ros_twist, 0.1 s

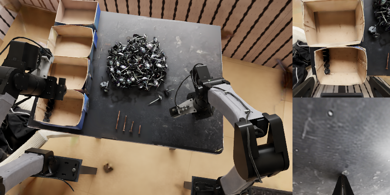R 286 -198 14, 0 0 -100, 92 40 0, 2. L 242 311 188, 28 1 -96, 1 -100 0, 92. Camera 15 -39 903, 32 4 -95, 14 -99 0

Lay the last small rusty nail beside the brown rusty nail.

right_twist: {linear: {x: 0.000, y: 0.003, z: 0.124}, angular: {x: 0.00, y: 0.01, z: -0.03}}
right_gripper: {position: 0.000}
left_twist: {linear: {x: 0.000, y: 0.000, z: 0.000}, angular: {x: 0.00, y: 0.00, z: 0.00}}
left_gripper: {position: 0.092}
